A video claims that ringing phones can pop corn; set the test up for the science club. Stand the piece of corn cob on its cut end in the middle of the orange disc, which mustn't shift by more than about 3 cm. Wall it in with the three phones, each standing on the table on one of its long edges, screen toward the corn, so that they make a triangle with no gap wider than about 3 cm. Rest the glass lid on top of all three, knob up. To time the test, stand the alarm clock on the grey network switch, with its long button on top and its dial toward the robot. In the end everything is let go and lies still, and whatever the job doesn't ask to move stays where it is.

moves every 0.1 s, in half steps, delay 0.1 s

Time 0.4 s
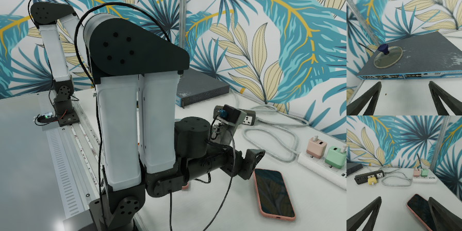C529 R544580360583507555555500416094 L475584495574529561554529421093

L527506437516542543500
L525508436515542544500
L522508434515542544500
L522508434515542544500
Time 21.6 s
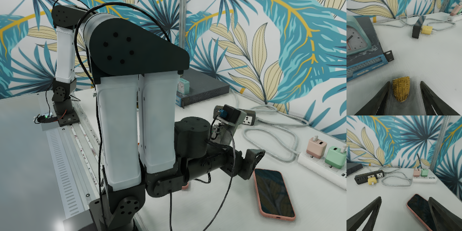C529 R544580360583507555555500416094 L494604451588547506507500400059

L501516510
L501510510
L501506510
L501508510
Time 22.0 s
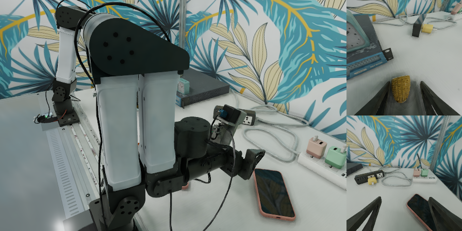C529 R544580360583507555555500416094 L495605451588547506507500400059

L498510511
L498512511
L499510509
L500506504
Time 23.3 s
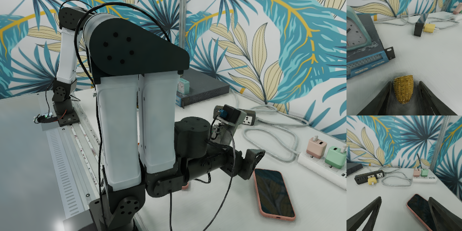C529 R544580360583507555555500416094 L495606453588547507508500400051

L500500500500500500490
L500500500500500500490
L500498500500500500490
L500500500500500500490
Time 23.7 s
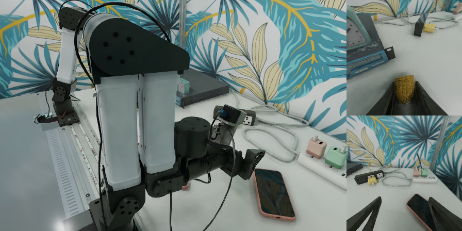C529 R544580360583507555555500416094 L495606453588547507508500400036

L500500500500500500490
L500498500500500500490
L500500500500500500490
L500500500500500500495
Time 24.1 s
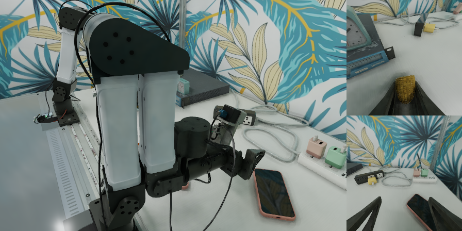C529 R544580360583507555555500416094 L495606453588547507508500400034

L500500500500500500495
L500470500500500500495
L500442500500500500505
L497422489496496507500
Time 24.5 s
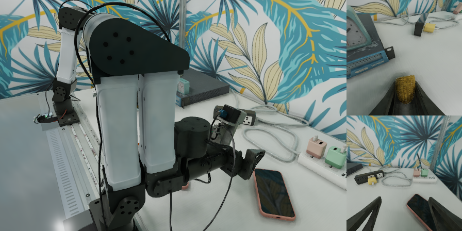C529 R544580360583507555555500416094 L494604453588547507508500400034

L498414477492492514500
L489452460485486528500
L479492447480480544500
L465526446477476556500
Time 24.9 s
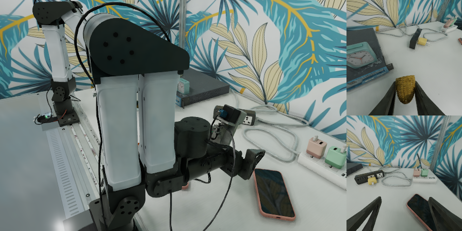C529 R544580360583507555555500416094 L496590446587549505509495401034

L458532450476472558500
L456520457477468556500
L456510457477468552500
L457506455477468552500
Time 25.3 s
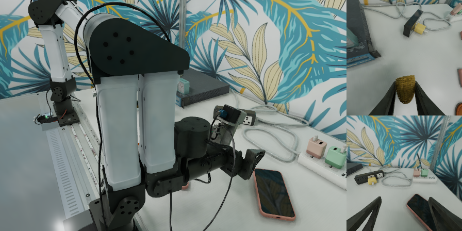C529 R544580360583507555555500416094 L494592436571570504519486403034

L454514453479468553500
L451522453480468556500
L447524453480470558500
L445518452481470557500
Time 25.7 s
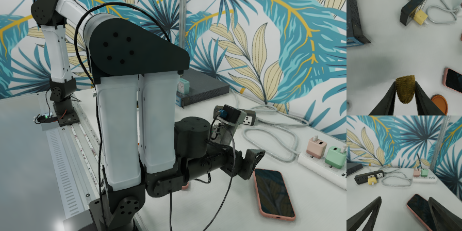C529 R544580360583507555555500416094 L492592427555584502534480408034

L445514448480472556500
L443512444479474557500
L443510444479474557500
L441508443479474557500
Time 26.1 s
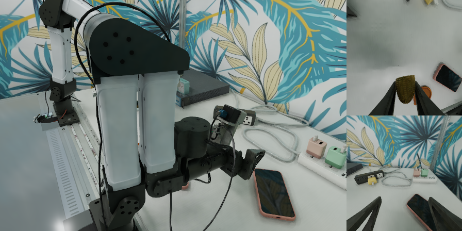C529 R544580360583507555555500416094 L489592418535593496548478415035

L440506442479474557500
L438504441479474557500
L439502439479476557500
L437500438480476558500
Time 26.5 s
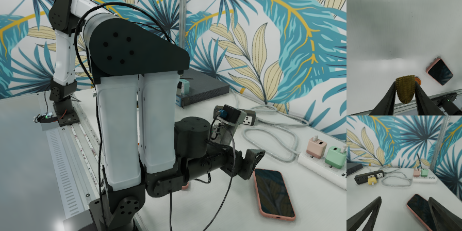C529 R544580360583507555555500416094 L486592409516598486561479424035

L437498438479476560500
L435496438479476560500
L435494438481476561500
L435492441482478559500
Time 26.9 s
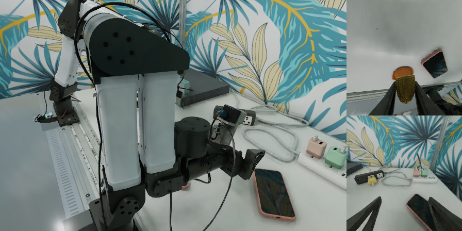C529 R544580360583507555555500416094 L484593399497596474572484433035

L438492445484480556500
L440492456487482551500
L444498468493486542500
L451504477495490535500
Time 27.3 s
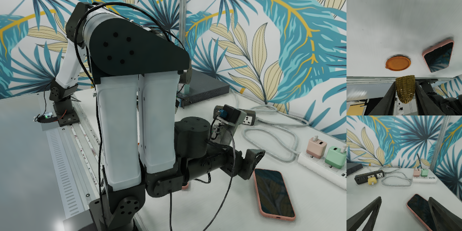C529 R544580360583507555555500416094 L481593391483592464579491440035

L457508483498492529500
L462512486500494526500
L462514489501494524500
L463516487501496524500
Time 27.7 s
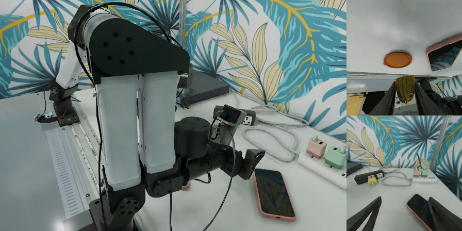C529 R544580360583507555555500416094 L479594389479589460581494442035

L465514488501496522500
L466512491502496520500
L468508494503498518500
L467506496506498518500
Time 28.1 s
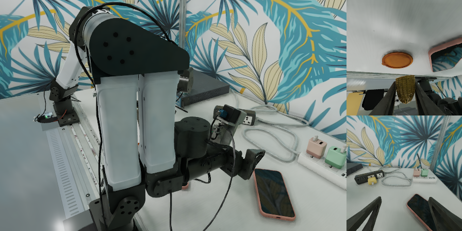C529 R544580360583507555555500416094 L479595388477588459582495443035

L469506497506498518500
L469504497506498518500
L469504497506498518500
L472502499505500515500
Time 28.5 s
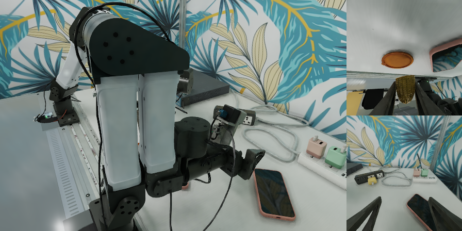C529 R544580360583507555555500416094 L478596387475588459582497443035

L477498502504500512500
L486496503503498507500
L496494502
L500496500
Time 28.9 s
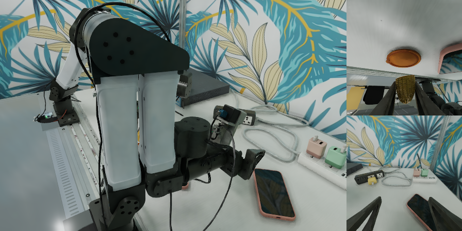C529 R544580360583507555555500416094 L475597387470587460583503444035

L502496501
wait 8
L501514498
L501528498
L498538499
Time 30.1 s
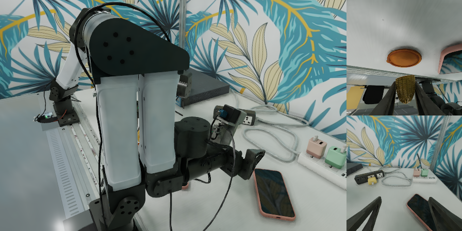C529 R544580360583507555555500416094 L475597387471587460583502444035

L498540499
L501536498
L504532498
L501530498
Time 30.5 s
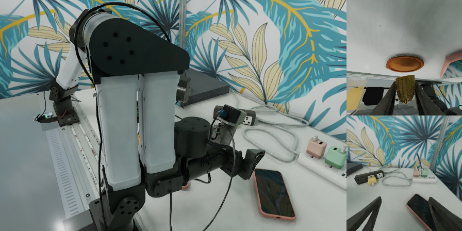C529 R544580360583507555555500416094 L474601387471587460583502444035

L498532499
L497536501
L497538501
L497536501
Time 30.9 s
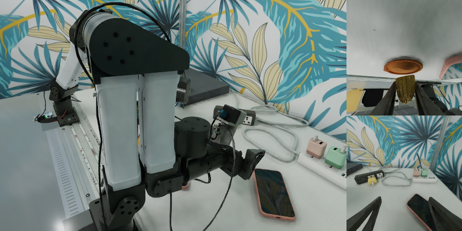C529 R544580360583507555555500416094 L475602387472587460583500444035

L496532500
L496528500
L494526501
L494524501
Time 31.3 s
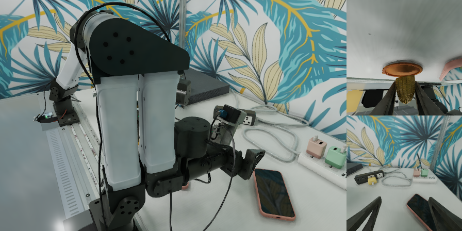C529 R544580360583507555555500416094 L475603387473587459583500444035

L492524502
L494522501
L496512500
L498506499
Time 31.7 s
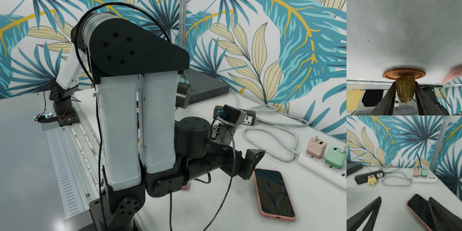C529 R544580360583507555555500416094 L475606387471587460583502444035

L500506500
L500506500
L500506500
L500506500
L500506500
L500506500
L500506500
L500506500
L499506502
L499506502500502500532
L499506502502502501532
L499502502500502500519
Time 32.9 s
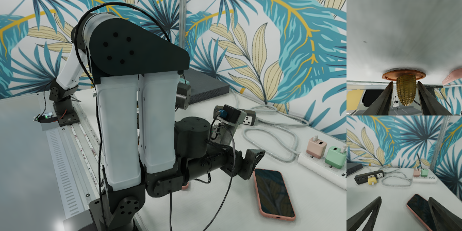C529 R544580360583507555555500416094 L474608387470586459583502444065

L501490503
L502490504
L502492504
R500502504495498504500 L505468508
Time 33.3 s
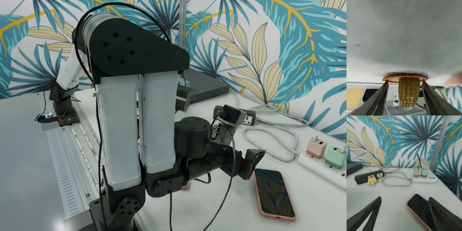C529 R544580360583507555555500416094 L474608387470586459583503444065

R500506512490496508500 L507446511
R499506516485494509500 L511424516
R503514518480492513500 L513406517
R501528522478490517500 L509396524496506491500
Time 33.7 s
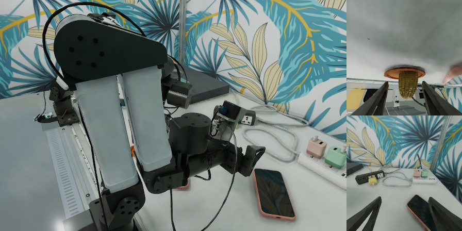C529 R544578361583509556556497417094 L476603387470587461582503442066

R499536521476490520500 L503390533495514485500
R494540522475488522500 L500390538493524477500
R492532521476488520500 L501390536489532468500
R492526521478488517500 L500398538490538463500
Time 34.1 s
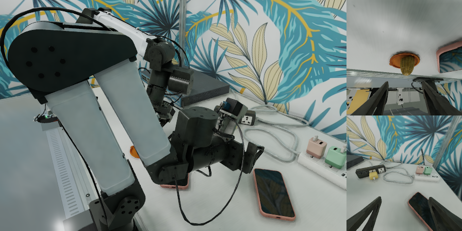C529 R544581363579520557559494420094 L476593391473589463576496435066

R492526521478488517500 L500408538490542463500
R488528519478488517500 L499420539496546465495
R488522519479486515500 L499430539499548467495
R487518518480486513500 L501432540501548468495
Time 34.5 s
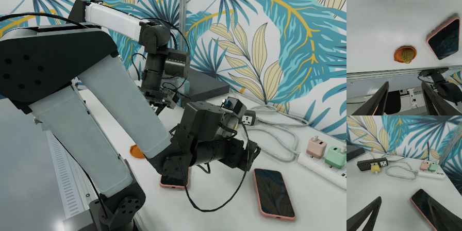C529 R543585365575532558564491423094 L476585395478592467558486420061

R487516518480486513500 L503432542502550466500
R484516518480486513500 L503432542504550467500
R482516517480486513500 L503432544507550466500
R481516516481486512500 L502434543508550468500
